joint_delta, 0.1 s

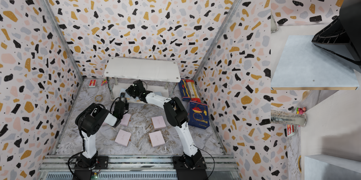R joints 36 136 103 2 -10 67, 510 105 111, 58 64 -50, -10 -56 -82, 1. L joints -30 111 38 57 -21 -6, 434 123 93, 96 -13 -26, -14 -99 0, 23. Camera -117 52 870, 64 -2 -77, -1 -100 2

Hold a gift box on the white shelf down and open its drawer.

R500515493478502502501 L493492486504493497477
